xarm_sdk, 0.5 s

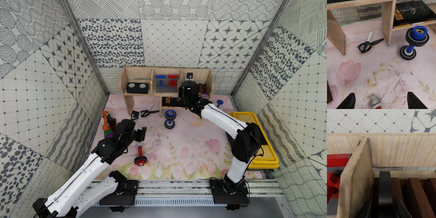R 506 -79 319, 95 -5 -29, -5 -100 0, 32. L 253 196 251, 79 -23 -57, -29 -96 -1, 68. Camera -122 72 881, 62 -1 -78, 0 -100 1
right.set_servo_cartesian([506.1, -78.6, 318.6, -179.4, -72.9, -3.5])
right.set_gripper_position(303)
left.set_servo_cartesian([253.3, 195.6, 251.0, -179.0, -55.0, -17.8])
left.set_gripper_position(636)

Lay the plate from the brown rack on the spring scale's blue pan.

right.set_servo_cartesian([504.6, -83.9, 351.6, -170.2, -76.1, -13.1])
right.set_gripper_position(0)
left.set_gripper_position(643)
